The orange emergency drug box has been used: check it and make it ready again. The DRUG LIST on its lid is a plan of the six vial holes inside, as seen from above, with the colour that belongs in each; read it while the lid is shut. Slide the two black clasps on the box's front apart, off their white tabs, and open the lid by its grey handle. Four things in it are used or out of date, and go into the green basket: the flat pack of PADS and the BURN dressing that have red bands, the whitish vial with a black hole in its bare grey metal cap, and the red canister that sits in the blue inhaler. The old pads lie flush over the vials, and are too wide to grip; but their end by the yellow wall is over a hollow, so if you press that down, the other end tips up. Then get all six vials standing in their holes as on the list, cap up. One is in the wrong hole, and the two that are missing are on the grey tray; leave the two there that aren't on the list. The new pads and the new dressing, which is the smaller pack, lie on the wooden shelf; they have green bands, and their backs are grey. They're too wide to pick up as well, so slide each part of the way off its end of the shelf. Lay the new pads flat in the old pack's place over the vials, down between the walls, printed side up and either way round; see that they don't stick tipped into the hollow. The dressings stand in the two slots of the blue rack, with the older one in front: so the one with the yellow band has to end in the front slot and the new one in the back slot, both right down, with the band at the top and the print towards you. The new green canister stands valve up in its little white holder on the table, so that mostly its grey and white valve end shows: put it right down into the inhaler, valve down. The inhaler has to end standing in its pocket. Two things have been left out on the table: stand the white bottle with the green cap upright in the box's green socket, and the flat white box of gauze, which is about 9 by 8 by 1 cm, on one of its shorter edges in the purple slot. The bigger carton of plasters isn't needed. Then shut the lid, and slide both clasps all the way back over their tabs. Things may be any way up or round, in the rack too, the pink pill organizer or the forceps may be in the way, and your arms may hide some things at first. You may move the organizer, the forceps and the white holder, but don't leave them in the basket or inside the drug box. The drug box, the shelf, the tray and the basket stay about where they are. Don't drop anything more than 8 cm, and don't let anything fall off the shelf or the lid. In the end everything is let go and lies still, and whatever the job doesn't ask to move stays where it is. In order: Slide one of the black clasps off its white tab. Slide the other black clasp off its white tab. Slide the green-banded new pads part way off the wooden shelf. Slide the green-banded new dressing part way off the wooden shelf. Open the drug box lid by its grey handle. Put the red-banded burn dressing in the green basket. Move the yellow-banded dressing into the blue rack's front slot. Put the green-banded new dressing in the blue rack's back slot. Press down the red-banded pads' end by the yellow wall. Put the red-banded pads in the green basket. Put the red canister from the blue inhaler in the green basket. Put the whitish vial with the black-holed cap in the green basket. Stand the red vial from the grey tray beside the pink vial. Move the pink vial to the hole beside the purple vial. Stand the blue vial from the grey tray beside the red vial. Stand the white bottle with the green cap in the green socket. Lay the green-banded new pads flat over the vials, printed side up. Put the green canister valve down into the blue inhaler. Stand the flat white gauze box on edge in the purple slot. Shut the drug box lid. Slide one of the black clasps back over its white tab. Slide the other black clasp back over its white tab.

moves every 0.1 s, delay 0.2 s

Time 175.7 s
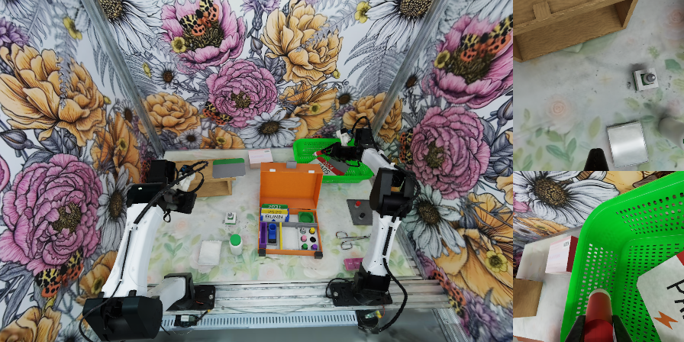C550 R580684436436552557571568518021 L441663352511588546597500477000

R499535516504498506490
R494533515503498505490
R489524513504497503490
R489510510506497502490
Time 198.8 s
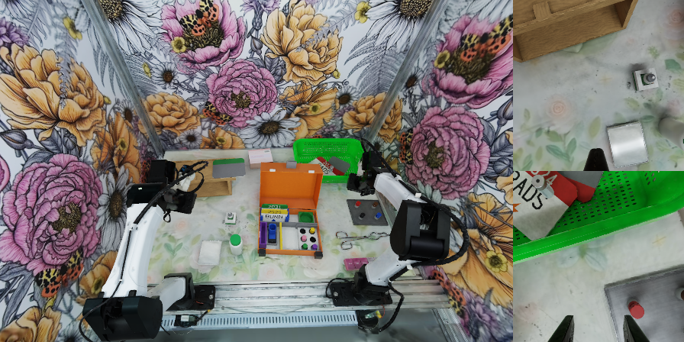C550 R607694386512587547595503470039 L441663352511588546597500477000

R516500489509513496500
R514505484508513497500
R514503486507512497500
R514497493507511497500
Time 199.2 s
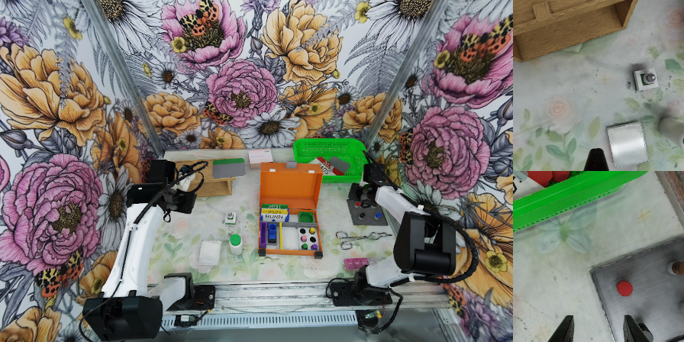C550 R609698379516586549593504462039 L441663352511588546597500477000

R513496499507508497500
R513498503506507497500
R512500504505505497500
R511500505504505497500
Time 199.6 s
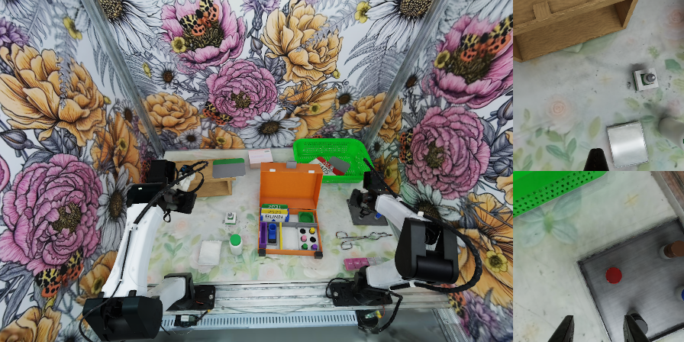C550 R611700377519584550591505458039 L441663352511588546597500477000

R511502504503504497500
R510505503502504498500
R510507502500504498500
R509505502500504498500
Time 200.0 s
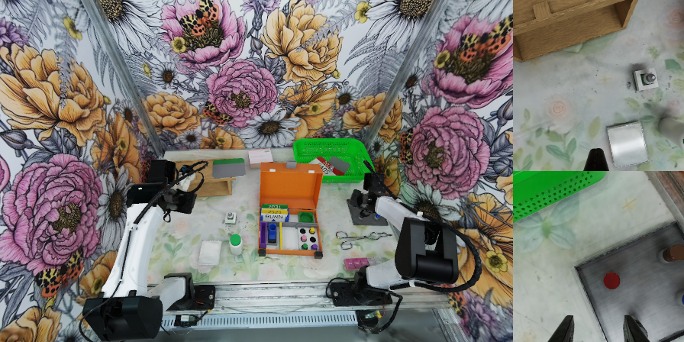C550 R612701378520583552590505457039 L441663352511588546597500477000

R508501502501503498500
R508499502501503498500
R507499501501503498500
R507499501501503498500
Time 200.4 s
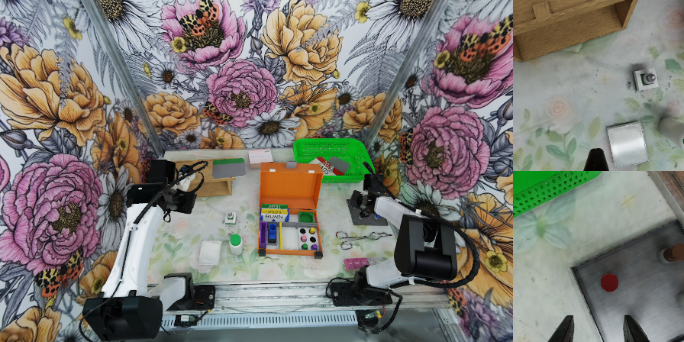C550 R612703378520583552590505456039 L441663352511588546597500477000

R506499501501503498500
R506499500500503498500
R505500499
R503501499
